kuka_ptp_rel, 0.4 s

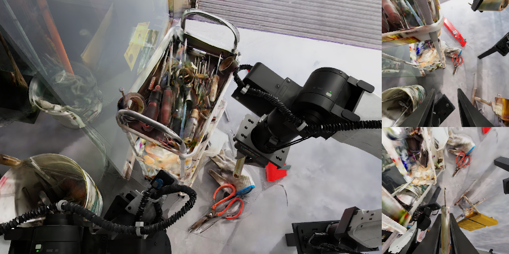R joints 52 91 91 -79 -12 85, 166 -34 505, -6 27 -96, -54 -82 -20, 15. L joints -92 41 53 -75 -29 -43, 75 149 499, 47 -41 -78, -67 -75 -1, 40. Camera 0 106 1044, 41 -6 -91, -6 -100 4

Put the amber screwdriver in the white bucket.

R: PTP_REL {A1 0.47, A2 -2.56, A3 -13.39, A4 9.29, A5 -8.32, A6 9.53}
R: GRIP(0.0)
L: PTP_REL {A1 -5.71, A2 11.95, A3 0.81, A4 12.21, A5 -7.20, A6 5.02}
L: GRIP(40.5)
